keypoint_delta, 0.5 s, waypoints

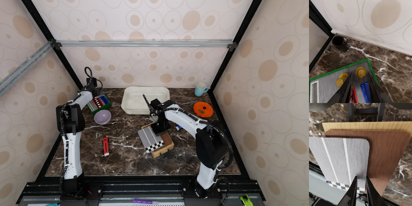R 30 693 328, -15 99 -9, 87 17 46, 20. L -453 729 707, -26 68 69, 94 2 34, 33. Camera 795, 1 77 64, 100 -1 0

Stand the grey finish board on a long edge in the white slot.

R498500503495499502504501503 L541451452538479518522503514
